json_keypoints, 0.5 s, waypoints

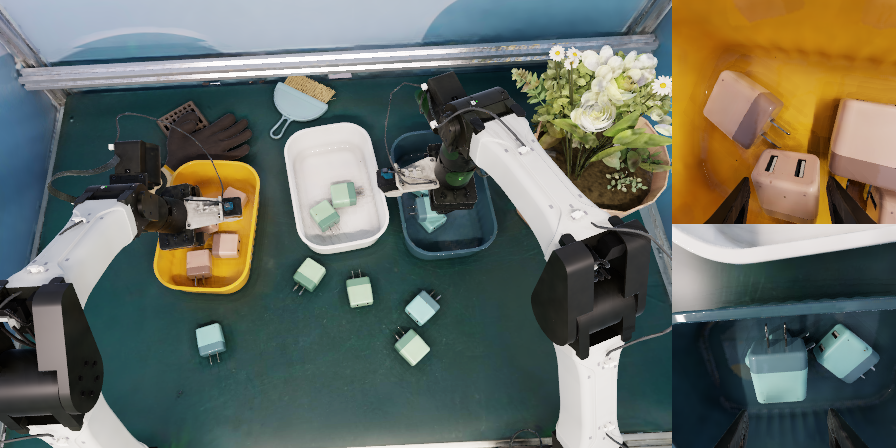R 428 -163 87, 3 2 -100, 100 0 3, 53. L 425 258 39, 29 -27 -92, -96 -7 -28, 53. Camera 73 20 847, 38 0 -92, -5 -100 -2
{"right": {"points": [424.1, -164.7, 207.1, 391.5, -163.0, 86.0, 464.3, -162.7, 88.3]}, "left": {"points": [389.7, 290.5, 149.5, 389.7, 255.2, 29.2, 459.4, 260.3, 49.7]}}

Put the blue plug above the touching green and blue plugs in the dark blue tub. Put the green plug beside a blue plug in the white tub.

{"right": {"points": [383.4, -159.8, 236.0, 340.8, -166.3, 116.5, 423.2, -153.5, 115.5]}, "left": {"points": [377.9, 269.6, 208.1, 370.9, 228.2, 88.3, 450.5, 243.2, 107.3]}}
